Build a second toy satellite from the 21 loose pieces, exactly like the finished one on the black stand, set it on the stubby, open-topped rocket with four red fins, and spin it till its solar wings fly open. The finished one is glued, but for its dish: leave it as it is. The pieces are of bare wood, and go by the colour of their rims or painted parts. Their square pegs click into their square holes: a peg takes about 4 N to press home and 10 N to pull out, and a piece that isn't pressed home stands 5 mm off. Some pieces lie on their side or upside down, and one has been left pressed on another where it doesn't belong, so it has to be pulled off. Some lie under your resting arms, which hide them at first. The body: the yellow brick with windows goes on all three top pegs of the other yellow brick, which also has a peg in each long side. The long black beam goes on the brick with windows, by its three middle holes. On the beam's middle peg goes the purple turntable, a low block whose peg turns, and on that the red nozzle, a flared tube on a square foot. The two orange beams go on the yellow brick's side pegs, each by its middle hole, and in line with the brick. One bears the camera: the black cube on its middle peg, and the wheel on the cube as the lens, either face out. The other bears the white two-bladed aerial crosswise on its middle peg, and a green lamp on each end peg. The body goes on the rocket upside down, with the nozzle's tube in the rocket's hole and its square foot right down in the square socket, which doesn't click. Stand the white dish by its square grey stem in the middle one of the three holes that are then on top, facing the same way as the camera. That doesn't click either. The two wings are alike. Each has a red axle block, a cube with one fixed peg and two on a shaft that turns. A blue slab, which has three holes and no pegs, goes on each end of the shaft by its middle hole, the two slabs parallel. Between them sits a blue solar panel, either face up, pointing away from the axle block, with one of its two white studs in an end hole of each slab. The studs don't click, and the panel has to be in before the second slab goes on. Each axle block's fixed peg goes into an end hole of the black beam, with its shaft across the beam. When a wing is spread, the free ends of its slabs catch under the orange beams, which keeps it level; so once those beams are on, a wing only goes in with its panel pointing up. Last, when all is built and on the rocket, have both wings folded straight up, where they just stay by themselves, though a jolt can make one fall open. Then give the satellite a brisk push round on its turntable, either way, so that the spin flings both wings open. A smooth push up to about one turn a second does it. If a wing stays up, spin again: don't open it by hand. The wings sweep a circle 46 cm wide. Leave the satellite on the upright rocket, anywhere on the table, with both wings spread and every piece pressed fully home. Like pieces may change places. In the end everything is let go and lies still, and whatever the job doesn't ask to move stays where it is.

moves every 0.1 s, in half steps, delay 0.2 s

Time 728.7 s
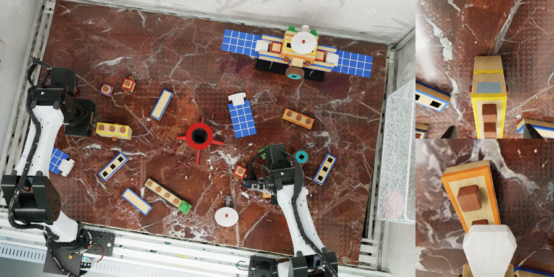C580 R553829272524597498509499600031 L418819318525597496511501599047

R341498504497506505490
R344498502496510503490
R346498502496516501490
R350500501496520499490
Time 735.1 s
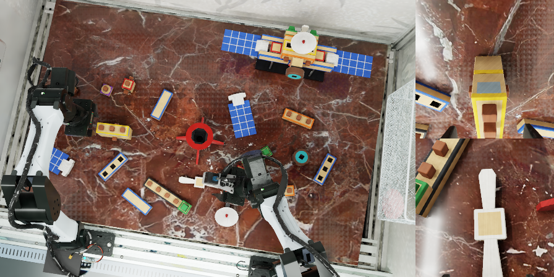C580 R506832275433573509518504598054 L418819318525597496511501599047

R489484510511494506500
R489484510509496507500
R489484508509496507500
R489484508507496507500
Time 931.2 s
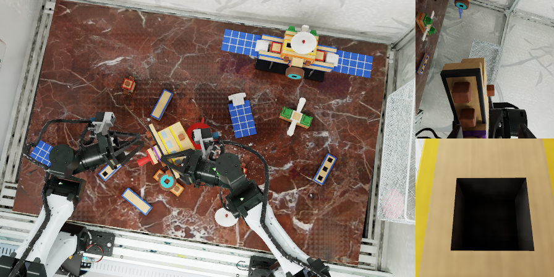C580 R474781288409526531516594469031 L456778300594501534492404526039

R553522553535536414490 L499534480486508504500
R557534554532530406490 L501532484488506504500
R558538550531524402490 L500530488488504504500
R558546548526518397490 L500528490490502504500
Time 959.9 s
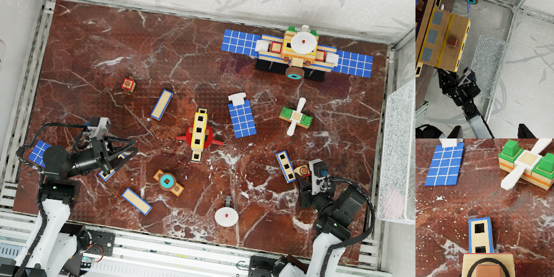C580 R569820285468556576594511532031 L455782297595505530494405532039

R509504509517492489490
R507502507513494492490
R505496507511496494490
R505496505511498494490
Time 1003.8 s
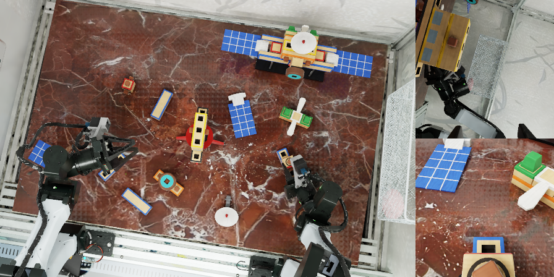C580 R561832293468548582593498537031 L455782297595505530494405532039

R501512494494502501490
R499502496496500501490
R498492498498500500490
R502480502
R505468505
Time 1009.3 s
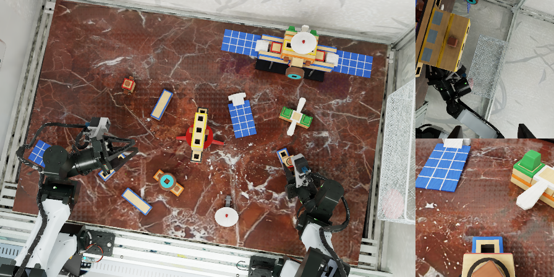C580 R561831293468549581593500537031 L455782297595505530494405532039

R500506500496500501490
R500512498
R500514498494500503490
R500512498494500503490
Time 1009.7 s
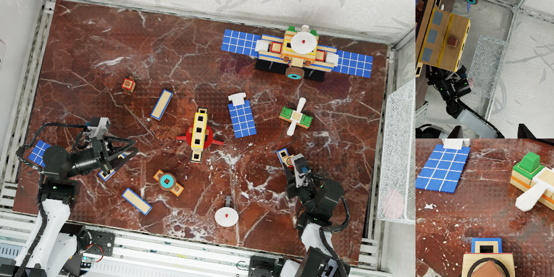C580 R561832293467550581593500538031 L455782297595505530494405532039

R500508498494502503490
R499508496494502503490
R499508496494502503490
R501510496494502501490
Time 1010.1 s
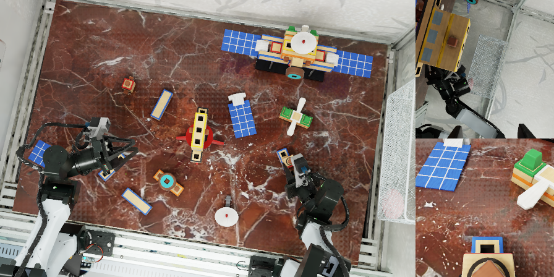C580 R561832293467549580593500538031 L455782297595505530494405532039

R499510496494502501490
R501508496494502501490
R501508496494502503490
R499508496494502501490
R499508496494502501490
R501508496494502501490
R499508496
R499508496
R499508496
R499508494
R499508494
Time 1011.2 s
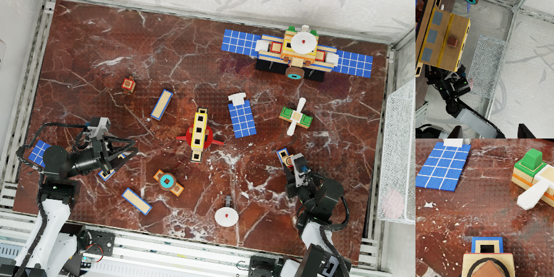C580 R561832293467550580593500538031 L455782297595505530494405532039

R499508494
R499510496500500500490
R502512500502500500490
R502512498
R501512496
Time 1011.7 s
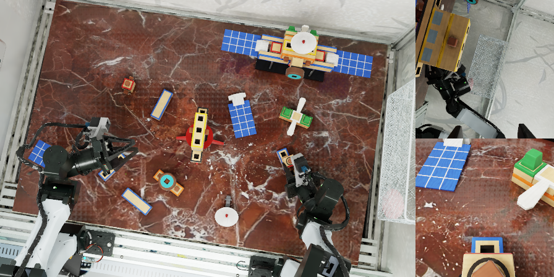C580 R561832294467549580592500538031 L455782297595505530494405532039

R501512494
R501512494
R501512494
R501512494
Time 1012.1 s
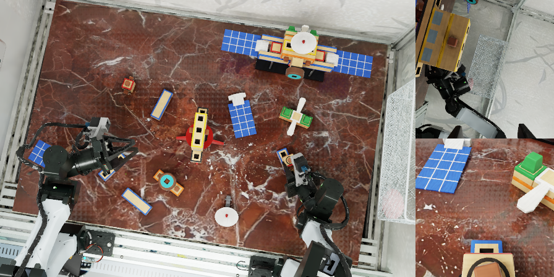C580 R561832294466549581592500539031 L455782297595505530494405532039

R501512494
R501512494
R499500496
R498488498500500500490
R505474495
R511462494
R523452492
R534440495510498496490
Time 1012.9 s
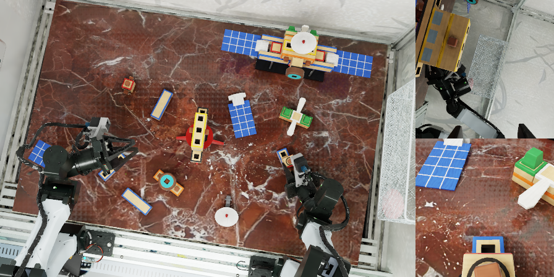C580 R561832292467552579593502537031 L455782297595505530494405532039

R533436501514494496490
R525436502516490496490
R513454506518488497490
R507466507520488497490
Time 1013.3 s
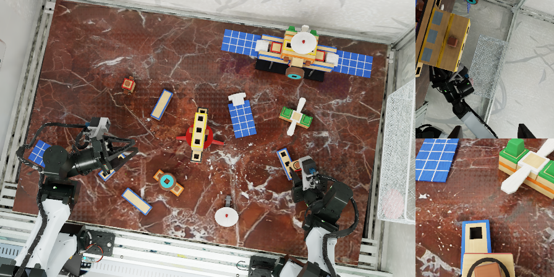C580 R567829289471556577594504533031 L455782297595505530494405532039

R504474512521488495490
R504478514521488495490
R502476516521488495490
R503470518523490494490
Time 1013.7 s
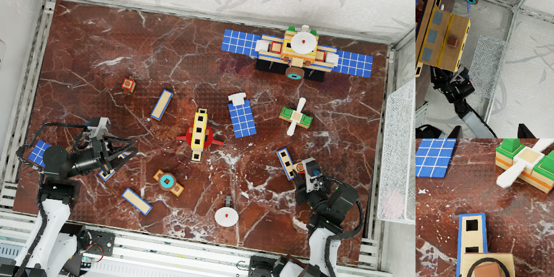C580 R568830287470557576594505533031 L455782297595505530494405532039

R501464520523490494490
R501464520525490494490
R501464520525490494490
R501464520525490494490
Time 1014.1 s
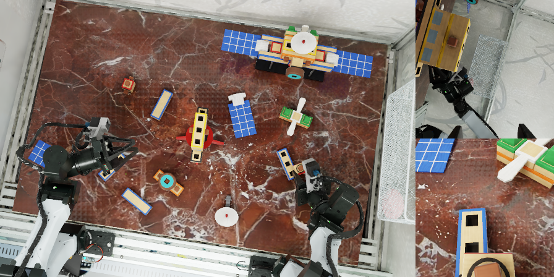C580 R568831287469558576594506534031 L455782297595505530494405532039

R503466520521492495490
R503472518517494495490
R502478514514496496490
R504484510510498496490
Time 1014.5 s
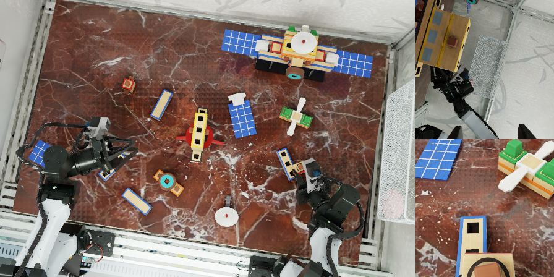C580 R568828288467553578593503537031 L455782297595505530494405532039

R505492505
R504496501
hold
hold
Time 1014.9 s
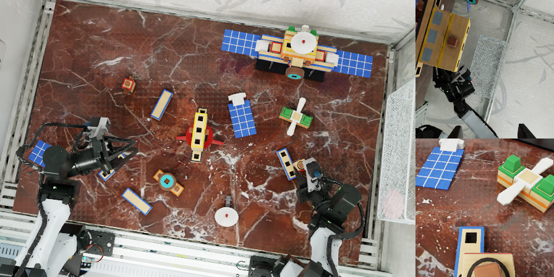C580 R568826290467549580592500538031 L455782297595505530494405532039

hold
R491504505
R479508511
R472512514
R468520515
R476522516496506501490
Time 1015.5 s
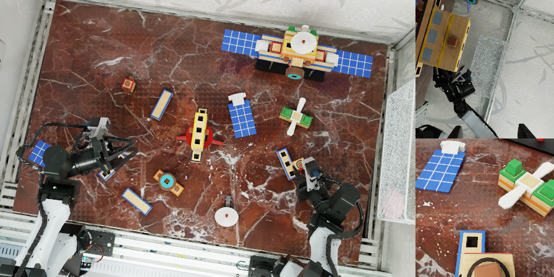C580 R566826291465548580591499540031 L455782297595505530494405532039

R484522517498506500490
R496520513498508500490
R501518508500508498490
R503516506500508498490
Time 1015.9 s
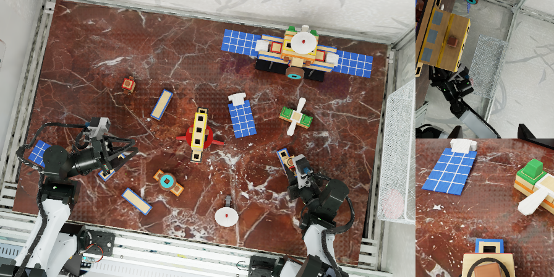C580 R561829293464549579591500541031 L455782297595505530494405532039

R503514506500506498490
R503512504
R502508502
R502506500
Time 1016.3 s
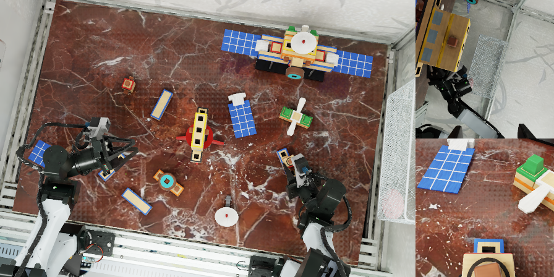C580 R561831293465549580592500540031 L455782297595505530494405532039

R502508500
R502508500
R500508500
R500506500
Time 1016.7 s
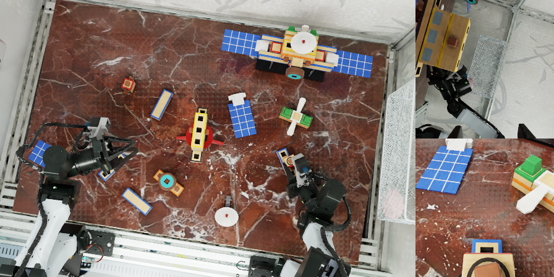C580 R562831293466549580592499539031 L455782297595505530494405532039

hold
hold
hold
hold
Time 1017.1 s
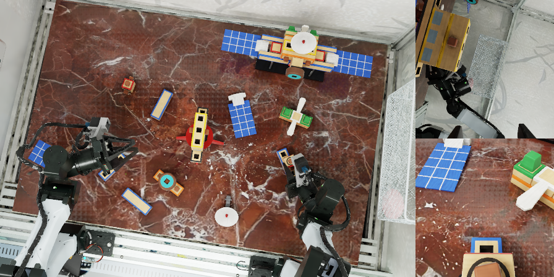C580 R562831293467550580592500538031 L455782297595505530494405532039

hold
R500490500
R502482500
R502484498
R504486499
R504496501
R502502502
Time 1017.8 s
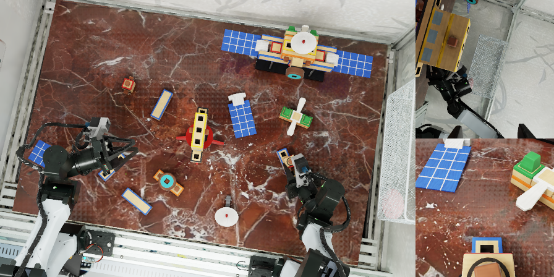C580 R561831293467550580593500538031 L455782297595505530494405532039

R502504502
R502504502
hold
R503496504
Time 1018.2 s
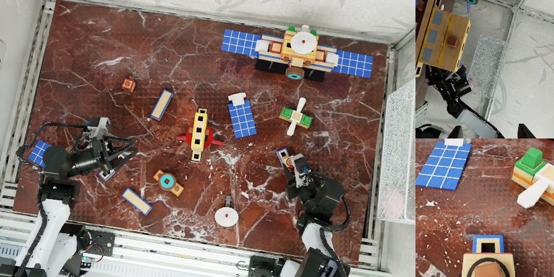C580 R561832293467551579592501538031 L455782297595505530494405532039

R502496502
hold
hold
hold
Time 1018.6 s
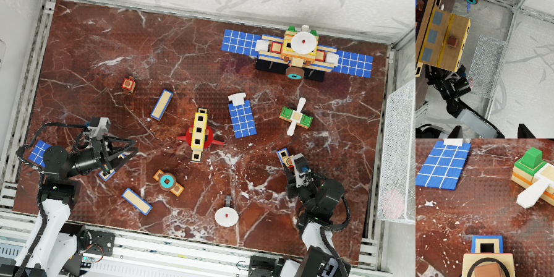C580 R562832293467550580593500538031 L455782297595505530494405532039

hold
hold
hold
R498490500
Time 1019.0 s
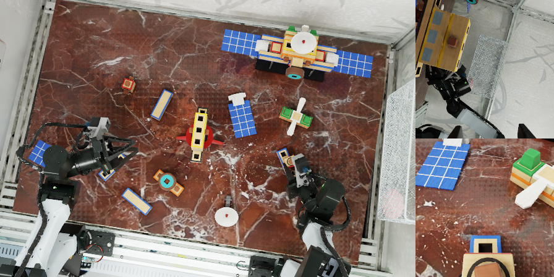C580 R562832293467550580592500538031 L455782297595505530494405532039

R498482500
R496484501
R496488503
R496498503
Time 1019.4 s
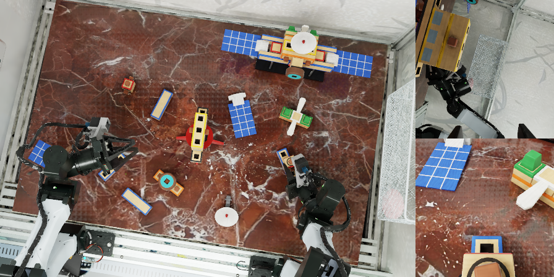C580 R562830293467549580592499539031 L455782297595505530494405532039

R498506502
R498508502
R498510502
R498506502
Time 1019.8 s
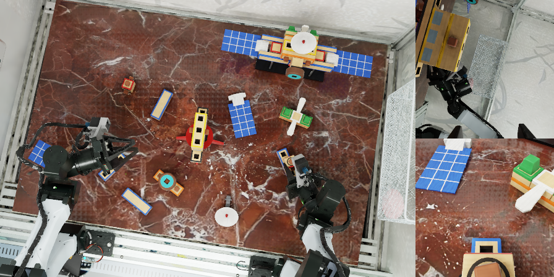C580 R562831293467550580592500539031 L455782297595505530494405532039

hold
hold
hold
hold
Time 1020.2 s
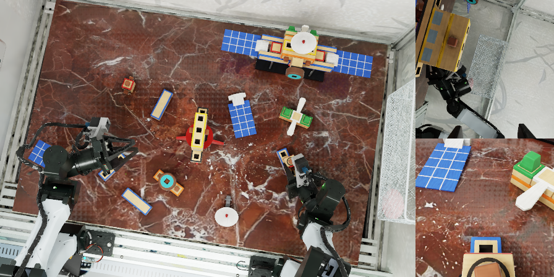C580 R562831293467549580592499539031 L455782297595505530494405532039

R498504498
hold
hold
hold
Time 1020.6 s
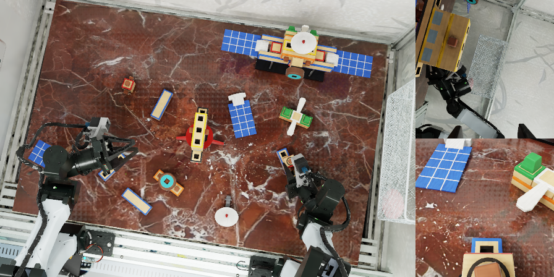C580 R561831293466549580592499539031 L455782297595505530494405532039

hold
R502504500
R500508498496502501490
R500510498
R500510498496500501490
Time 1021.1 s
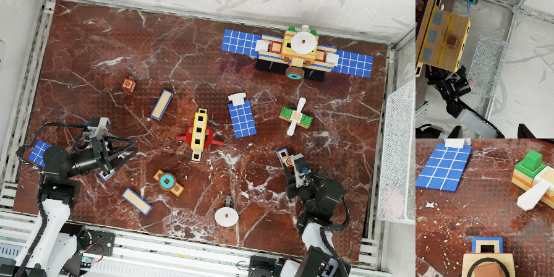C580 R561832293467550580592500538031 L455782297595505530494405532039

R502508498
R499508496
R499508496
R499508496
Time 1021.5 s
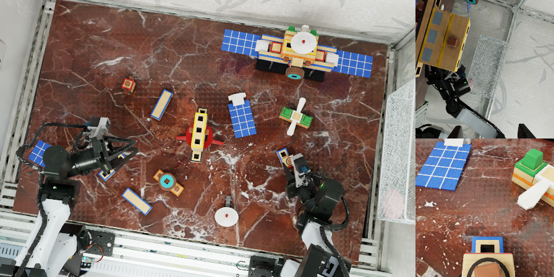C580 R561832293467550580592500538031 L455782297595505530494405532039

R499508496
R499508496
R499508496
R499508496
R499508496
R499508496
R499508496
R499508496
R499508494
R499508494
R501510496498502500490
R502514498500502500490
R502512498
R501512496
R503512493
